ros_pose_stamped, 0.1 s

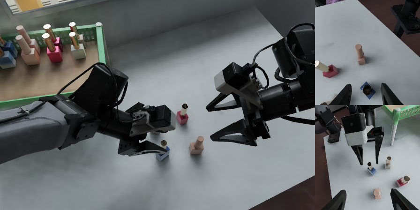R 235 -127 186, -2 83 -56, 98 -10 -18, 70. L 233 -24 102, -11 -82 -56, -99 14 -2, 47. Camera 24 13 627, 49 -5 -87, -6 -100 3
right_pose: {position: {x: 0.2348, y: -0.1270, z: 0.1858}, orientation: {x: -0.682, y: -0.559, z: -0.290, w: 0.371}}
right_gripper: {position: 0.0696}
left_pose: {position: {x: 0.2327, y: -0.0242, z: 0.1022}, orientation: {x: 0.575, y: -0.672, z: 0.311, w: 0.348}}
left_gripper: {position: 0.0467}

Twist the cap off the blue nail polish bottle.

right_pose: {position: {x: 0.2348, y: -0.1270, z: 0.1859}, orientation: {x: -0.682, y: -0.559, z: -0.290, w: 0.371}}
right_gripper: {position: 0.0694}
left_pose: {position: {x: 0.2322, y: -0.0286, z: 0.0810}, orientation: {x: 0.583, y: -0.670, z: 0.304, w: 0.346}}
left_gripper: {position: 0.0462}
